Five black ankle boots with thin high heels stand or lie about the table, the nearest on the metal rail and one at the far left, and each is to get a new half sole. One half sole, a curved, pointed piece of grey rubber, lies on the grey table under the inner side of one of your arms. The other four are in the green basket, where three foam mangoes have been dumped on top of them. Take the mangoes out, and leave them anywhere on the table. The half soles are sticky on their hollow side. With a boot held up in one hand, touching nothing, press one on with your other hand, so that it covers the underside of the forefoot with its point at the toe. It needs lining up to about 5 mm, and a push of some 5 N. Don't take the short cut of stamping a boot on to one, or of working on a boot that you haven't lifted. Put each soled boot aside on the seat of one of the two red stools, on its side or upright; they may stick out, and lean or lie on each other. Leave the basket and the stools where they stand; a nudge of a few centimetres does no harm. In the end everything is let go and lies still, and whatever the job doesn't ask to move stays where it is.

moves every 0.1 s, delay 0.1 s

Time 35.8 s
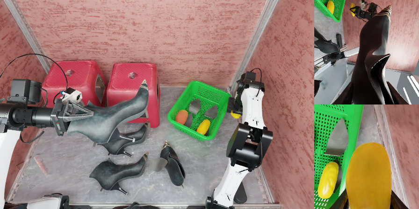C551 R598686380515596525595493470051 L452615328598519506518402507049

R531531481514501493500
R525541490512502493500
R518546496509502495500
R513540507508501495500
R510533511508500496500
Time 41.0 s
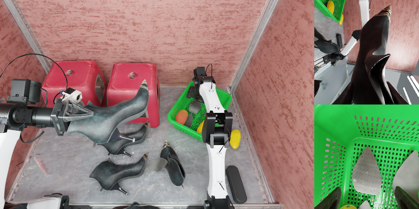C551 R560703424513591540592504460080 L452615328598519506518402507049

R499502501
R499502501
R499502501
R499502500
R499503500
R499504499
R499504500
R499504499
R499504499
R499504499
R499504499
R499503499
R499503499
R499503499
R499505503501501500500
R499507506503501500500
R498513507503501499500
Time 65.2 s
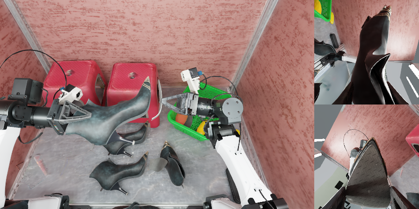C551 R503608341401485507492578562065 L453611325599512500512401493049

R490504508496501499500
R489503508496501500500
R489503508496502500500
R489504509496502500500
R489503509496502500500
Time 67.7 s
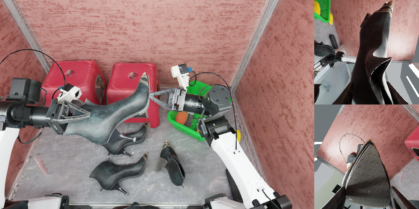C551 R494605344402485511495578562065 L452610324599511500511401491049

R498499494501495500500 L500504502
R499499494501493500500 L500504502
R499498493502491500500 L500504502
R500498495502491500500 L499504503
R501498495503491500500 L499504503
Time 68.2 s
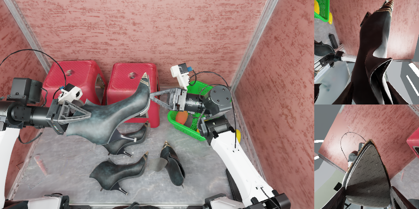C551 R494605343401484507492578562065 L453610324599511499511401491049

R500499498502493499500 L499504503
R498500500501496499500 L499503503
R497500503 L499503503
R497498502 L499502502
R495498502 L499502502
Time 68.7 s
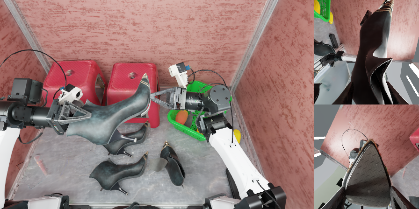C551 R494606344401485502490578562065 L453610324599511500511401492049

R492498501 L499502501
R491497501 L500501501
R489497500
R487497499
R486497498
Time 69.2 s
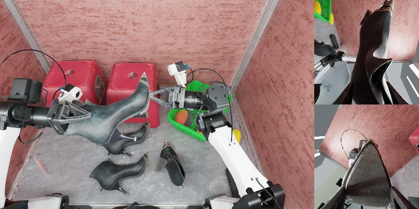C551 R494606345401486502490578562065 L452610325599511500511401492049

R483497498
R481497497 L501502499
R500500500500500500500 L502502499
R500500500500500500500 L502502499
R499500498 L502502499
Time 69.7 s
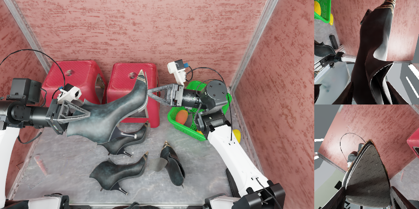C551 R493605347401485506492578562065 L452610325599511501511401492049

R498500498 L502501499
R499500498 L502501499
R498499498
R498500498
R498499497
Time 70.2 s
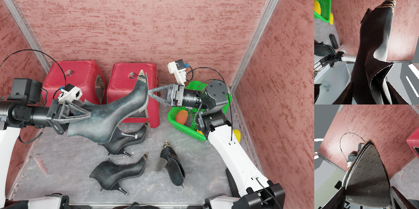C551 R493605347401485506492578562065 L452610325599511500511401492049

R497500498
R495501498
R493501497500500500500
R491501495
R489501494
R486500491
R484500488
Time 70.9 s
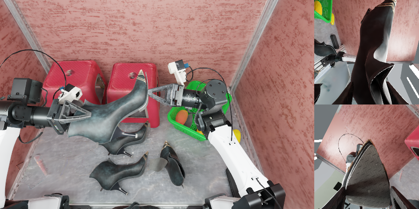C551 R493606348401486508494578562065 L452611325599512501512401492049

R483500485501497501500 L501499498
R482501482501495500500
R500500500500500500500
R500500500500500500500
R499500498 L501500502
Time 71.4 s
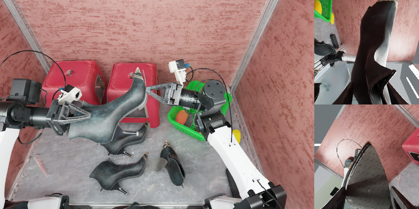C551 R492605349402484514496578563065 L453611324599512501512401493049

R498500498 L500500502
R498500498
R498499497
R498499497
R497499496
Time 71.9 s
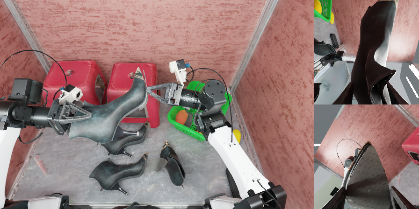C551 R492605350402484514497578562065 L453611325599512500512401493049

R498499496
R501496494501496501500
R504493491502495502500
R511492492503494504500
R516492494503494505500
R519496497503496505500
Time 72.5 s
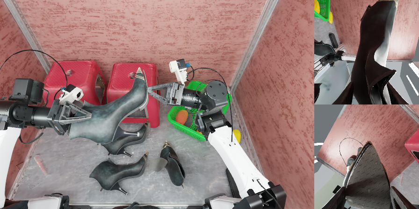C551 R493604348402483510493578562065 L453611324599511498511401491049

R521498499503498505500 L498500502
R521500495504500505500 L498500501
R514507489502498505500 L499498499
R511515487499498504500 L500493496502501497490
R511517487497498503500 L501490494503502496490
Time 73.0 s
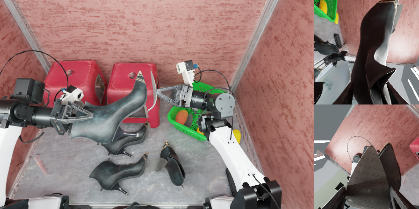C551 R499604346403477506486575565065 L453613326599516501516401496049

R511514489497499503500 L501490494504502496490
R510513492497500503500 L501490494505502496490
R508512497496501502500 L501491494504503496490
R507512502495502501500 L501493495503502496490
R506509504494502500500 L501496497502502497490
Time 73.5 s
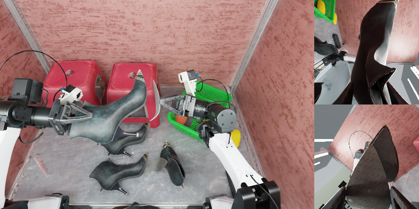C551 R501609341404474503482574565065 L453611325599513501514401493049

R505508506494502500500
R504508506494502500500
R504508507494502500500 L500503502
R504508508494502500500 L500503502
R504508507494502500500 L500503502
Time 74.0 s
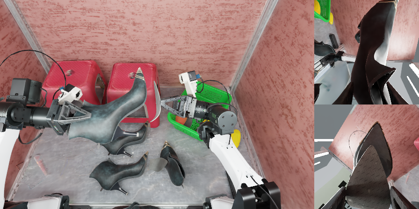C551 R501609340404474503482574565065 L453610324599511500511401491049

R503507506495502500500 L500503502
R502504504496501500500 L500503502
R501501503 L500502502
R501500503
R500500502
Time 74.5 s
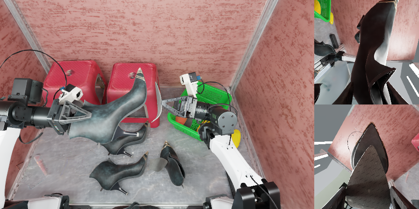C551 R502611342403474505483576562065 L453611325599512500512401492049

hold
hold
hold
hold
hold
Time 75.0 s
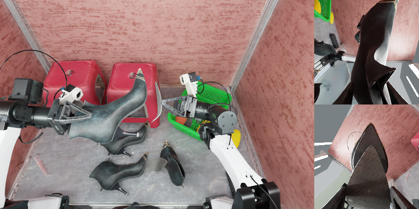C551 R502611342403475506483577561065 L453611325599512500512401492049

R499497501501500501500
R498495502502499501500
R497493504502498501500
R496492506503497501500
R496490506504497501500
R496490503504497501500
R496490502504497501500
R495490502504497501500
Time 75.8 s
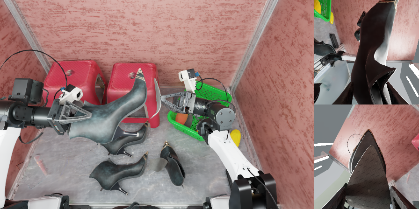C551 R502610345404474504481578560065 L453611325599512500512401492049

R494491504504497501500
R494492503504496500500
R493492503504496500500
R493493503504496500500
R492494502503496500500
